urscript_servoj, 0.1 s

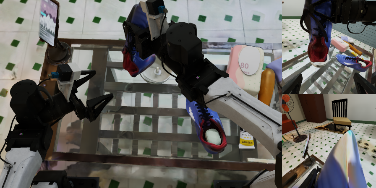R joints 39 94 67 18 -1 8, 409 50 296, 76 63 -16, 61 -78 -14, 45. L joints 2 52 24 7 56 4, 265 149 220, 56 -81 -20, -78 -59 20, 94. Camera 0 0 869, 35 6 -94, 2 -100 -5
servoj([0.6748, 1.6438, 1.1697, 0.3082, -0.0167, 0.1340]) # right
rq_move(133) # right
servoj([0.0388, 0.9007, 0.4242, 0.1264, 0.9783, 0.0780]) # left
rq_move(2) # left

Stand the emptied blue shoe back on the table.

servoj([0.7210, 1.6215, 1.1612, 0.2594, 0.0205, 0.2907]) # right
rq_move(253) # right
servoj([-0.0121, 0.9396, 0.4108, 0.2468, 0.8713, 0.0167]) # left
rq_move(1) # left
